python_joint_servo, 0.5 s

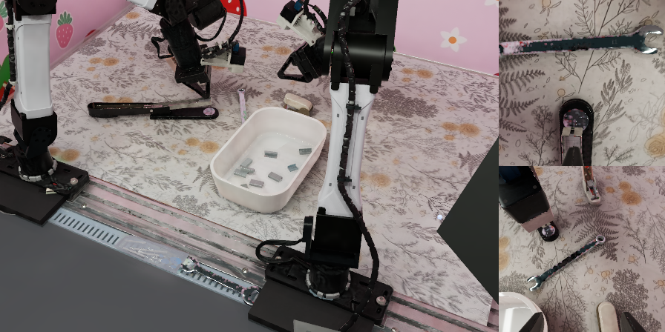R joints 17 114 86 -41 -47 -59, 388 -64 138, 3 77 -63, 100 -8 -5, 58. L joints -30 104 69 -41 6 34, 320 109 65, 16 -21 -97, -90 -44 -5, 0. Camera -535 -444 795, 65 34 -69, 45 -89 -2
right.servo_j([0.291, 1.992, 1.509, -0.717, -0.820, -1.023])
right.gripper.move(0.058)
left.servo_j([-0.519, 1.814, 1.208, -0.722, 0.097, 0.602])
left.gripper.move(0.000)

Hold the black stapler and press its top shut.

right.servo_j([0.344, 2.129, 1.572, -0.647, -0.884, -1.117])
left.servo_j([-0.489, 1.741, 1.178, -0.722, 0.129, 0.632])
